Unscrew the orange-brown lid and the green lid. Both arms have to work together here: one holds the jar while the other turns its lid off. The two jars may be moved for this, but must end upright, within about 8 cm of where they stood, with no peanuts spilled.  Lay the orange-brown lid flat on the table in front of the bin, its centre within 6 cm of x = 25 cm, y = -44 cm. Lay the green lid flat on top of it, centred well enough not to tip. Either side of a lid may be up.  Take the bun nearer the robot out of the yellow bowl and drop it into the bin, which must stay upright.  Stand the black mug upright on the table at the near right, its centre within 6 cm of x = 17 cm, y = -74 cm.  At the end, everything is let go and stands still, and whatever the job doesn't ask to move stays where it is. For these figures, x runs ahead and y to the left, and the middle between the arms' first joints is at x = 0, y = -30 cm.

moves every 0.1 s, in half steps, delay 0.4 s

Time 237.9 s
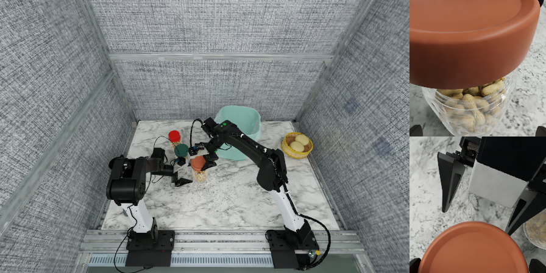C550 R490685358444578473452497588088 L482698354591541508510496401093

R565454502494546499490 L419524503499460496500
R551448500500540500490 L440514508501468496500
R539460499504540501490 L445496522503470497500
R536486494502542500490 L442486533503470497500
R544506490497542497490 L442484533500470498500
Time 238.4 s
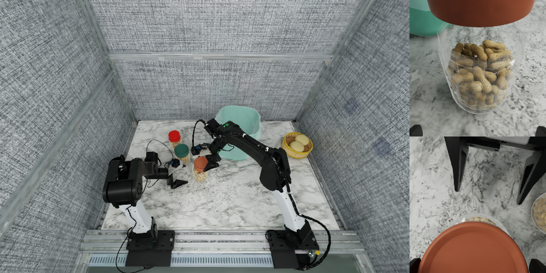C550 R497686357444579474463504593088 L471702354589541522526495404093

R545506494499542498490 L443480542499468498500
R545498503504544501490 L449476549496470499500
R550500498504544499490 L448474561496468499500
R537494501504536501490 L461480550498476500500
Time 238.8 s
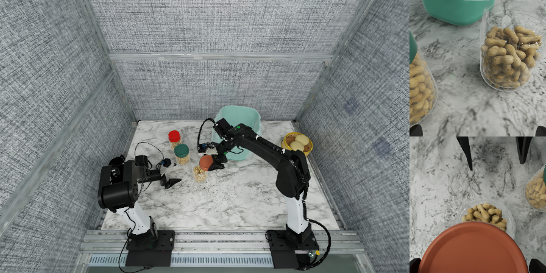C550 R502684355440579484479504598088 L461700359584539538542498409093

R545502501504540501490 L479492553500478498500
R559514496504548501490 L496508557501482496500
R581528487500558498490 L501510546501486496500
R585524490502562499490 L504516528499490496500
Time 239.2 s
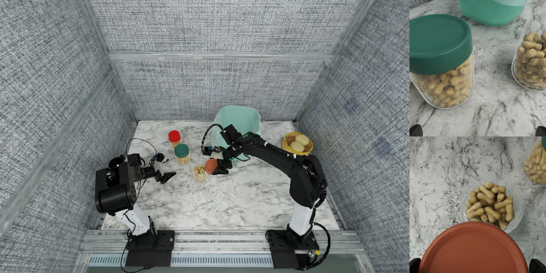C550 R508685354439579495496503600088 L453697366578539549555496416093

R557510504506548501490 L503514513499494498500
R556512505508548502490 L503514505
R563522503506550501490 L506518499
R563524497504544501490 L507520498494498499500
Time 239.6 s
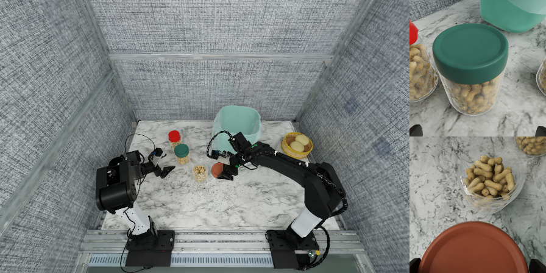C550 R518690350440580507517504599088 L452696372574538555560497420093

R569522496504546501490 L507520498494498499500
R570524499506550501490 L507522496494498499500
R564522497506544501490 L507520496
R569528494504546501490 L507520496
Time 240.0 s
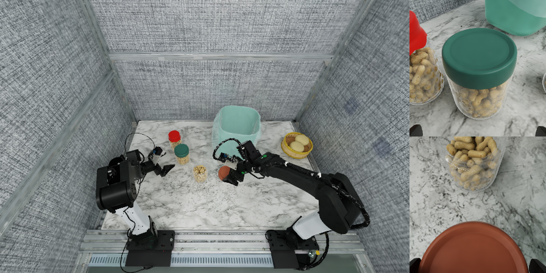C550 R527694349443580519535503594088 L451695373574537557561498421093

R573528497506550501490 L507520496
R569528496504546501490 L507520496
R569538496504544501490 L507520496
R564544499506542501490 L507520496
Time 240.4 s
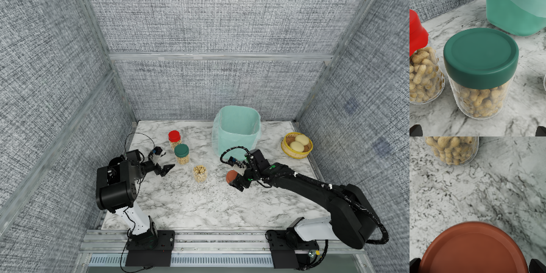C550 R535698347448580529551502586088 L451695373573537557562498421093

R561548496506538501490 L507520496
R543546500506530501490 L507520496
R526536511510522502490 L505516495
R518532513510518502490 L502508499
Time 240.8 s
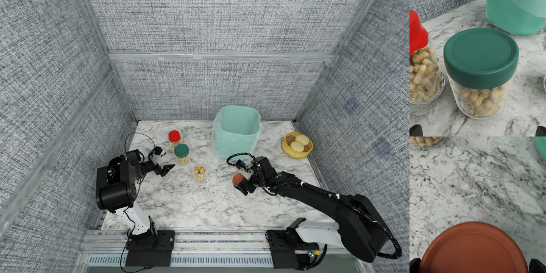C550 R545705345454580538566502575088 L451695373573537557562498421093

R516530510506514501490
R515528508504512501490
R513524507506512501490
R514526503504510501490
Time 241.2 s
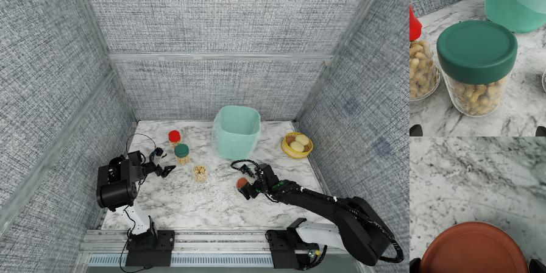C550 R549711344457580542572502570088 L452697373574538556562496422093

R515524499504510499490
R514522501502510499490
R515522499502510499490
R515524499502510499490
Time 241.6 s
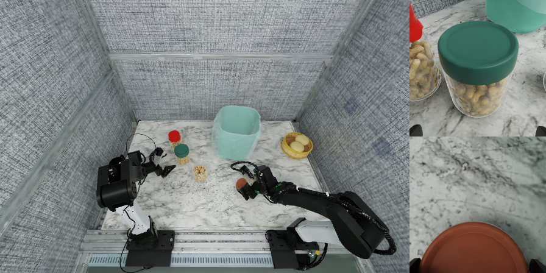C550 R549715345457579543573502569088 L452697373573538556562496422093

R515522496502508499490
R515516496502508499490
R515510497502508499490
R515508497502508499490
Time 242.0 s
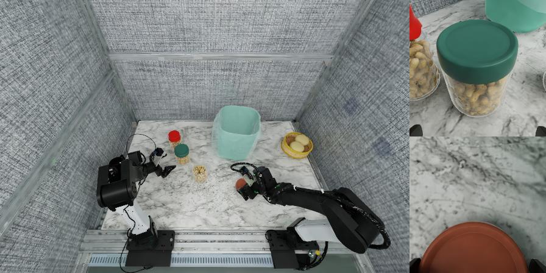C550 R549717345457579544573502568088 L452698373573538556562496422093

R515510496500508498490
R516510494500508498490
R516512494500508498490
R516512494500508498490
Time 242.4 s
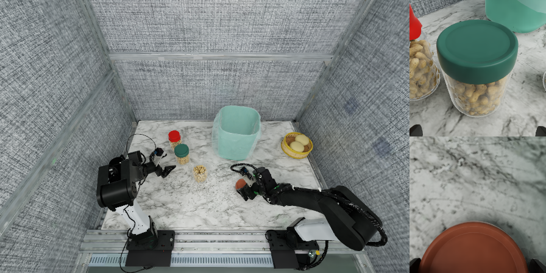C550 R549718345457579544573501568088 L452698373573538556562496422093

R516512494500508498490
R518512494499508498490
R518514492499508498490
R515510496499508498490
R513508497500508498490
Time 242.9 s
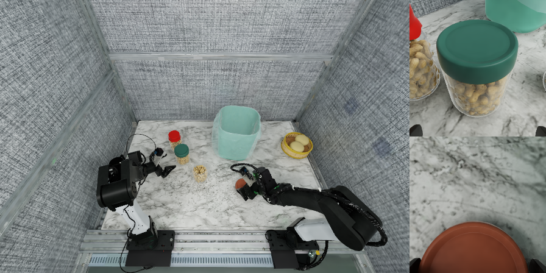C550 R549717346457578545573501568088 L452698373573538556562496422093

R513506497500508498490
R513506497500506498490
R511506497500506498490
R511506497
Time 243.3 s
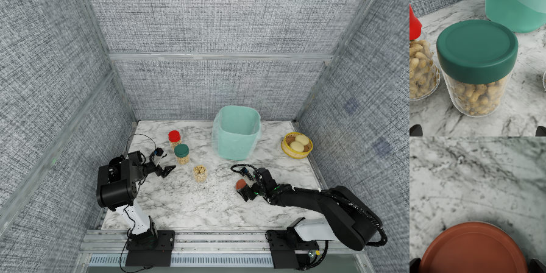C550 R549718345457579545573501568088 L452698373573538556562496422093

R511506497
R511506497
R511506497
R511506497
R511506497
R511506497
R509504496
R504500499
R501496502
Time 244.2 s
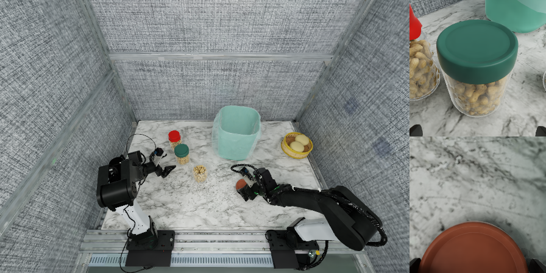C550 R550718345458579545574501567088 L452698373573538556562496422093

R500494502
R500496502
R500496502
R500498502
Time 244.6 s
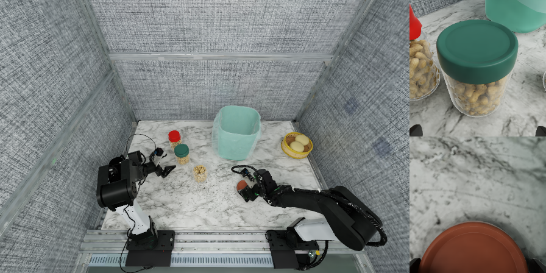C550 R551720344460580545575501566088 L452698373573538556562496422093

R500502502
R500502500500500500514
R500502500500500500506
R500502500500500500505
hold
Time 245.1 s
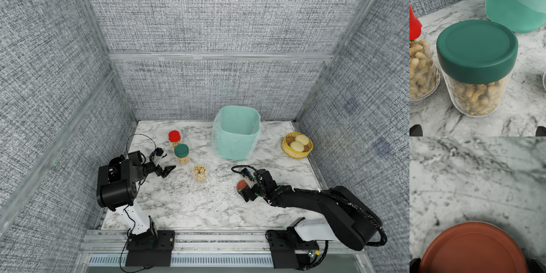C550 R551719345459579546575501566088 L452698373573538556562496422093

R500504498
R500504498
R506480491
R509454488
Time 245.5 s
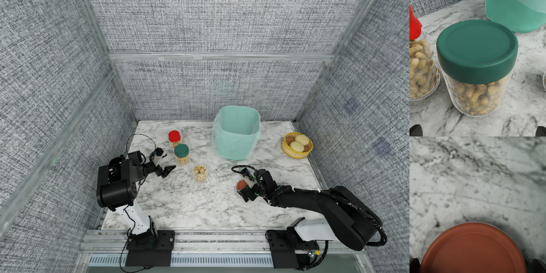C550 R551719345459579546575500566092 L452698373573538556562496422093

R510426484
R505410487
R505438489495500497500
R483462494493496496500
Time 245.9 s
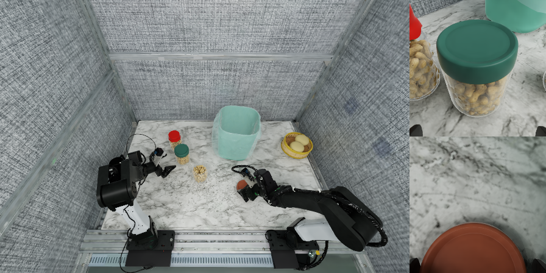C550 R551717344459578547575500566092 L452698373573538556562496422093

R459478500491494496500
R437470512496492499500
R424458525501492502500
R425454531503494505500
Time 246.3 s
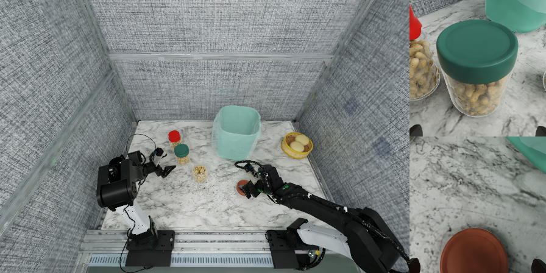C550 R551704345457576549575500566092 L452698373573538556562496422093

R422456534505494505500
R447466524503496503500
R443466523505494503500
R436462528505494505500
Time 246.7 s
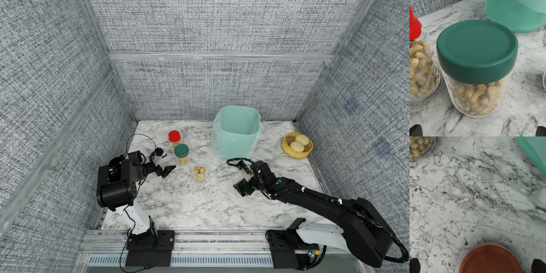C550 R540701347455577545571501570092 L452698373573538556562496422093

R418456533507492506500
R439462524505494505500
R440462525505494505500 L511508513500504498500
R436462526505494505500 L524516528503508497500
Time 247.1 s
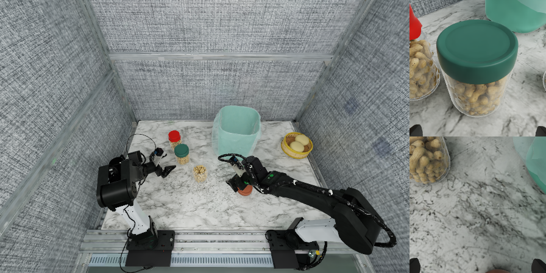C550 R530697351452575545569501573092 L452698373573538556562496422093

R418458532505492505500 L535520542505510495500
R439468520503494503500 L523502541509508496500
R442470519503494503500 L520488544513504497500
R439470520503494503500 L522484546515504497500
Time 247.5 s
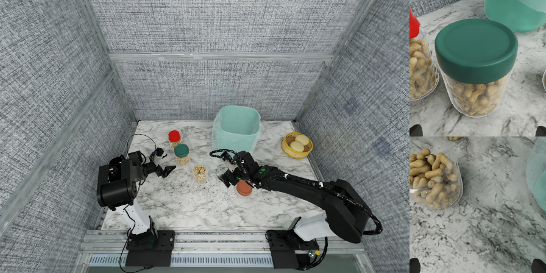C550 R520692355448573545566501575092 L454700373575538554561494421093

R422464526503492503500 L531490549513504497500
R440470518501494502500 L524492539509504498500
R442470519501492502500 L516488535508500500500
R440472518501492502500 L512484536508498500500
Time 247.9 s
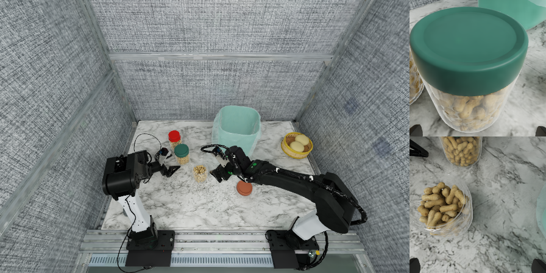C550 R510688359445570545563500578092 L459703377578536551557493418093

R422468524501490502500 L518488535508498502500
R439476512501490502500 L514490528508498502500
R444478511501490502500 L512492526506498501500
R449480508500490500500 L512490526506498501500
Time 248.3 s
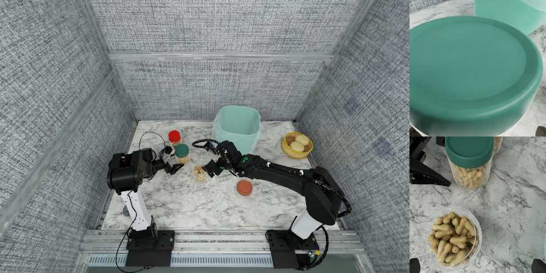C550 R500683363442568545561500579092 L463704381580535550555493417093

R441478512500490502500 L514492526506498501500
R445480507500490502500 L513490524
R456486502500490500500 L509490521
R470492497499492498500 L505490520
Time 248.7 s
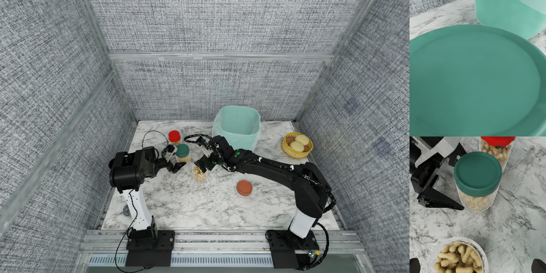C550 R491679367439566545559500581092 L466705383579535550555494417093

R474494496499492498500 L502490517
R474494496499492498500 L500490516
R472494497500492500500 L499490514
R472494497500490500500 L499488514
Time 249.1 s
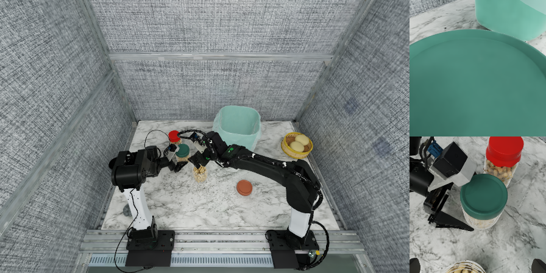C550 R484676370437564544557500582092 L468705384579535550556494417093

R472494497500490500500 L499490514
R469492499500490500500 L499490514506500499500
R474492498500492500500 L499488514506500499500
R479496493500492498500 L499488514506500499500
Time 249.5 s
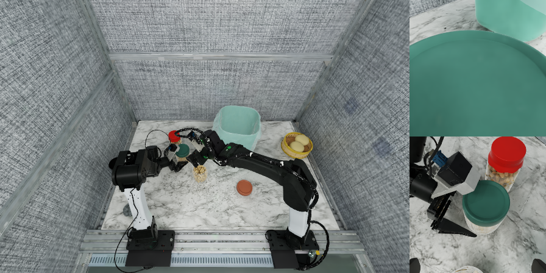C550 R482675370437564543557500582092 L468705384579535550556494417093

R485498492500492498500 L499488514506500499500
R487500493500492498500 L499488514506500499500
R487498493500494498500 L499488514506500499500
R487498493500494498500 L499488514506500499500
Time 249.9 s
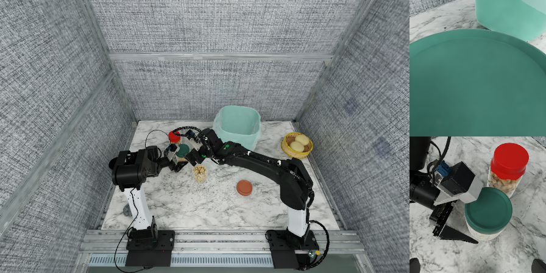C550 R480674371436563543556501583092 L468705384579535550556493417093

R487498495500494498500 L499488514506500499500
R487498495500494498500 L499488512506500499500
R487498495500494500500 L500490508
R487498495500494500500 L501494504
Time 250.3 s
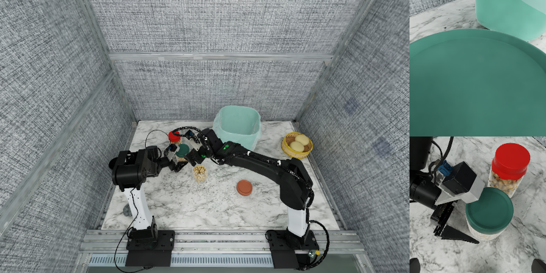C550 R480674371436564543556500583092 L468705384579535550556493417093

R487500495500494498500
R487500495500494498500
R487498495500494500500
R487498495500494500500
